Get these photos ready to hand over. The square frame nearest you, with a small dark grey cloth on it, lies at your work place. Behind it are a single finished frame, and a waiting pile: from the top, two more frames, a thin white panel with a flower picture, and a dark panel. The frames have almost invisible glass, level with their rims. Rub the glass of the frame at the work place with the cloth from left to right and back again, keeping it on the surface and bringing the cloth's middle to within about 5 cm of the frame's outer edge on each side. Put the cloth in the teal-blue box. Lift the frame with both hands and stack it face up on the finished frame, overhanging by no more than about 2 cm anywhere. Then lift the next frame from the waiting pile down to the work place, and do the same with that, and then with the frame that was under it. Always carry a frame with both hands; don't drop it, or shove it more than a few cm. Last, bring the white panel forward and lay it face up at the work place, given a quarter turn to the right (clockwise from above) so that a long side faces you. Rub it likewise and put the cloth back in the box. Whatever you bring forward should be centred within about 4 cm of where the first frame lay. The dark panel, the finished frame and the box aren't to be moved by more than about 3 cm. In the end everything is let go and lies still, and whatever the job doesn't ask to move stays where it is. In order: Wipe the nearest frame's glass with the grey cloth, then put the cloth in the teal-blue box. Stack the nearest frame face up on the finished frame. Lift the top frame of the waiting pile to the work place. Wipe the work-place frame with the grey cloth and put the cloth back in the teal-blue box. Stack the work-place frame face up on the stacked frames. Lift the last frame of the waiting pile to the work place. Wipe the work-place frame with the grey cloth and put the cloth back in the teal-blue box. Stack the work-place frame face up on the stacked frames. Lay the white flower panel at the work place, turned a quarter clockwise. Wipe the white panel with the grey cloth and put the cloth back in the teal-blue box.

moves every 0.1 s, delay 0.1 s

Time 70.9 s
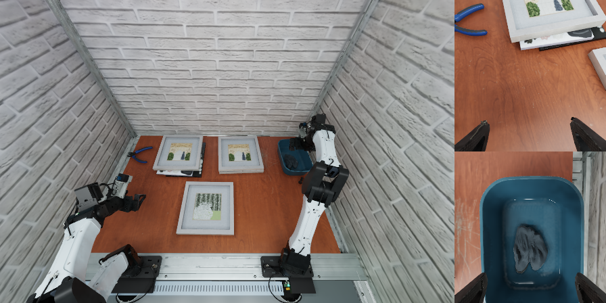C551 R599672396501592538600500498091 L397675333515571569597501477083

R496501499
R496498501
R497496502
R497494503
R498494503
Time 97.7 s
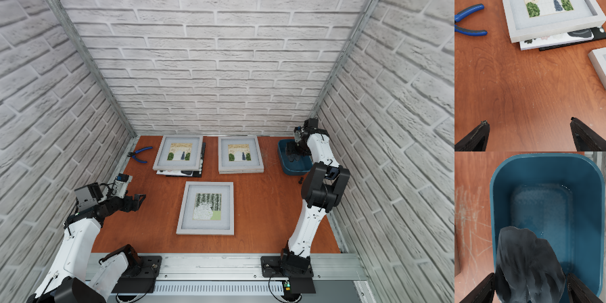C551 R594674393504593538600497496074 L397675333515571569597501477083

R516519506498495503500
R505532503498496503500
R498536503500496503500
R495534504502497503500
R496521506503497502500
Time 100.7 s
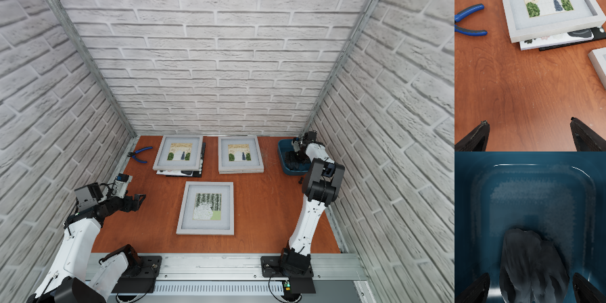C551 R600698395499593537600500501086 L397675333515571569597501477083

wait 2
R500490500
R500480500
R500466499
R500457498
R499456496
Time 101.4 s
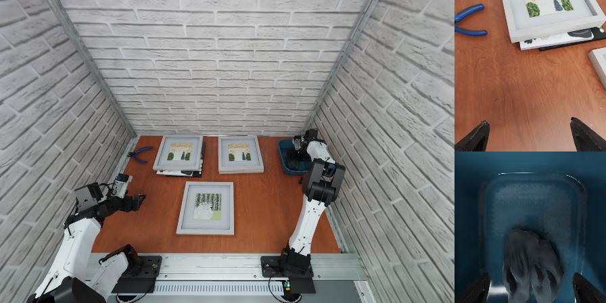C551 R600693396499593537600501501086 L397675333515571569597501477083

R496452493
R493450489
R482459480501499501500
R472465473504498502500
R470472474504497502500
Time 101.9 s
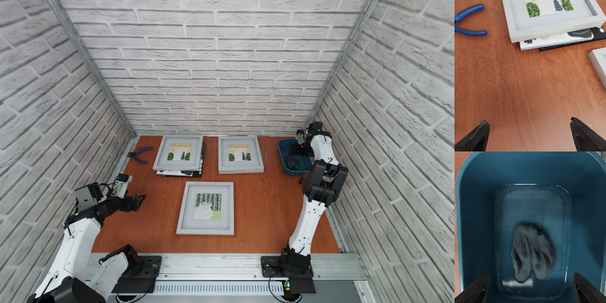C551 R598682393498594534600502501086 L397675333515571569597501477083

R466475480507496502500
R466479485509497502500
R462486478509497503500
R471483486509498502500
R471480488510498502500
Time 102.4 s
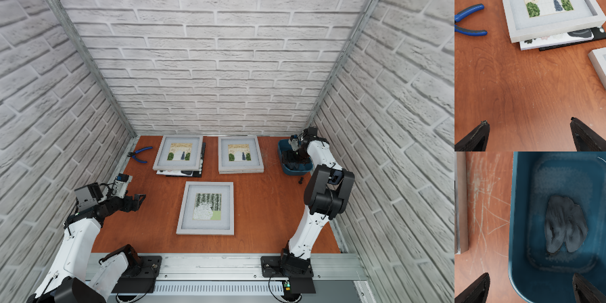C551 R585680381492594534600506507086 L397675333515571569597501477083

R470480488511498502500
R464484479509497504500
R470484484509498503500
R471483486510498503500
R469485484510499503500
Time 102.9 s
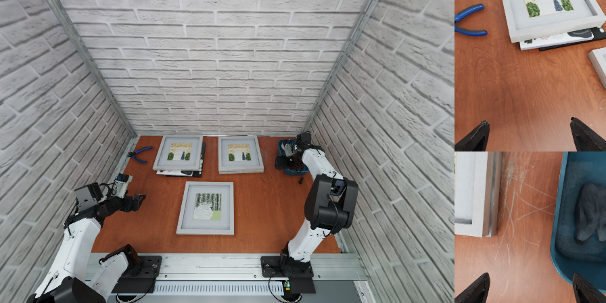C551 R574678373488592538599508512086 L397675333515571569597501477083

R463488478508498504500
R469486484508498504500
R470486485509498504500
R470488483509499504500
R464490476508498505500
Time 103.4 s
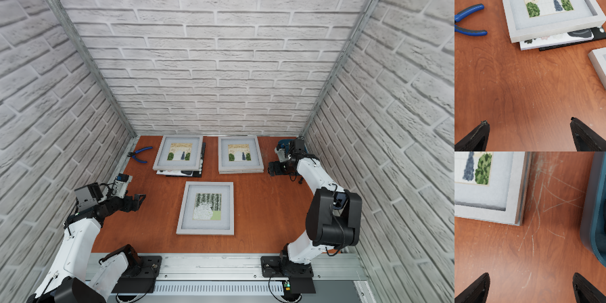C551 R562677365483589541598511517086 L397675333515571569597501477083

R470488483507498504500
R471487484508499504500 L506502499499500499500
R470490482508499504500 L512503498499501499500
R464493475507498505500 L517505496499502498500
R473492481507500504500 L514506495
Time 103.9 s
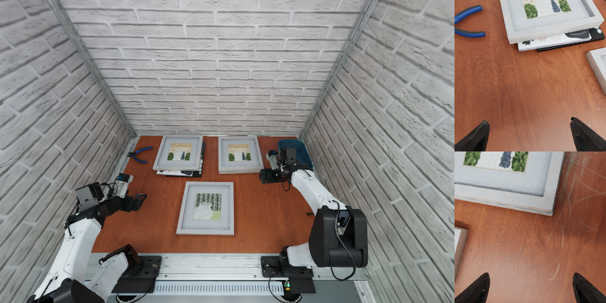C551 R549677355477587543596514523086 L399675333517570569597501476083

R474492483508500504500 L520511493496501497500
R473495482508501504500 L528513492495502496500
R467498477507499505500 L536515490495503495500
R475496483507501504500 L527514490495500496500
R477496485507502504500 L526514491495499495500
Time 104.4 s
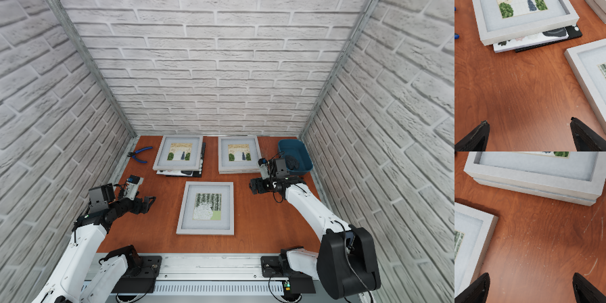C551 R535678345470584544594518530086 L411677331525571566595497468083

R476498484508502504500 L529514492495499495500
R470501479508501504500 L536515491495501495500
R477499485507502504500 L527512494497499496500
R478499487508503504500 L525510496497498496500
R477501487509503505500 L526511496497497496500
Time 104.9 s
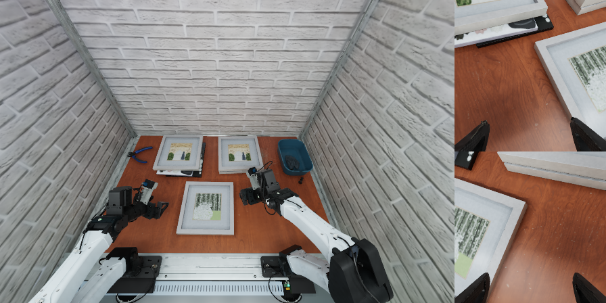C551 R524680336464582545591520535086 L425681327534573560592489462083

R471504481509501505500 L535512495497500495500
R478501487508503505500 L525511497498498496500
R480499492508504506500 L522510499498497496500
R481498494509505506500 L521509500499497497500
R480500491508504506500 L524509499499498497500
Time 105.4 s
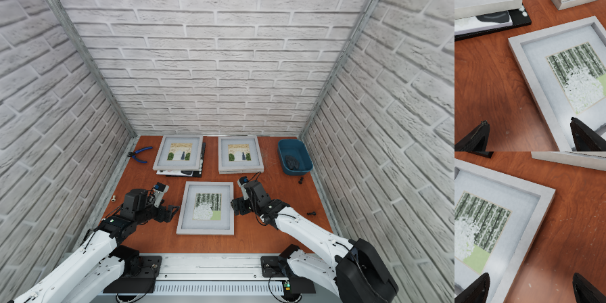C551 R513685327460580545589522540086 L438684324541573555589483457083

R483499493508504506500 L520508499499498497500
R487496497508505506500 L515507502499496497500
R492495502507505505500 L508505503500496498500
R494495502506505505500 L506505503500497499500
R495497502506505504500 L506505502
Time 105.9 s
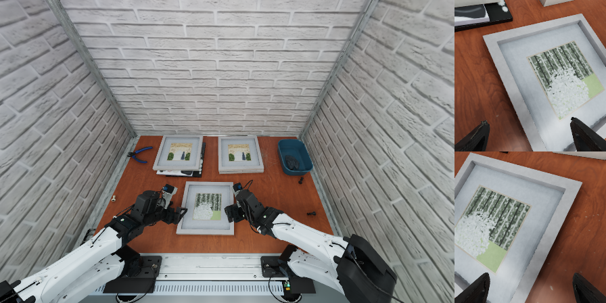C551 R506686323457577548588523542086 L446686322545573552587478456083

R495499499505504503500 L507506500
R495500498504503503500 L507506500500498500500
R496500499504503503500 L506505501500498499500
R495500499504503503500 L505506501
R497500500504503503500 L504506501
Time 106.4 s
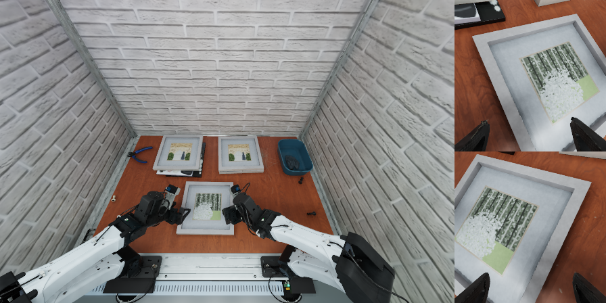C551 R503687321456576548587524543086 L450686322546572551586476455083

R499498502504504503500 L502505501
R501497504504504503500 L499505501
R501497504504504502500 L497505501
R501497503504504502500 L497505501
R502497503504503502500 L497505501
